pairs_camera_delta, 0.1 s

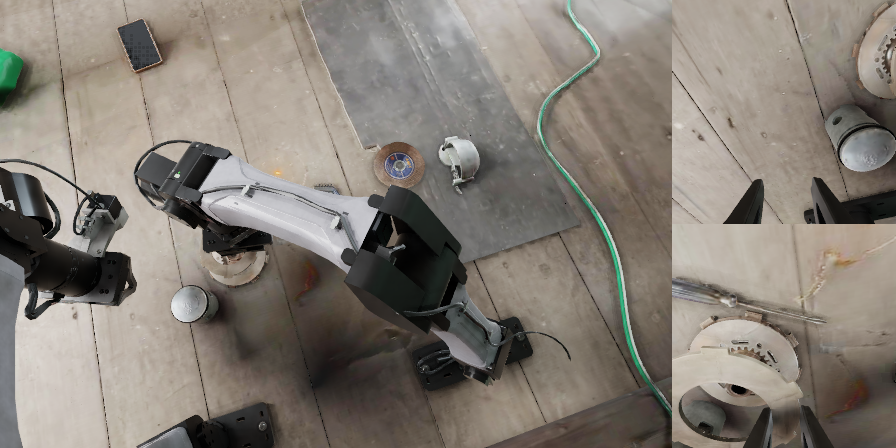R -147 32 645, 2 32 95, 99 -14 3, 21. L -329 92 567, 0 30 95, 100 6 -2, 37. Camera 688, 0 -30 -95

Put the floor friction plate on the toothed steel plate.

R: position x=+0 y=+0 z=+5 rotation rx=+0.3 ry=+0.8 rz=-0.1 grip=-10 | L: position x=+0 y=+0 z=+0 grip=-1
